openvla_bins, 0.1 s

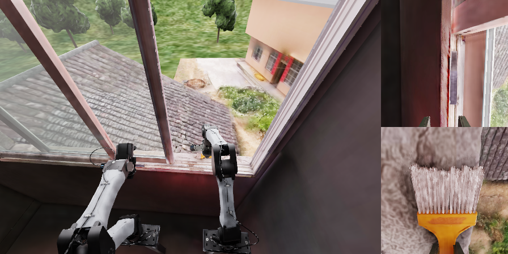R 111 195 970, 1 71 71, 10 -70 70, 13. L -327 216 760, -32 27 91, 4 -95 30, 26. Camera 841, 0 -70 -71

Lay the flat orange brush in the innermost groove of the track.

128 123 123 131 128 128 23 128 128 128 128 128 128 73
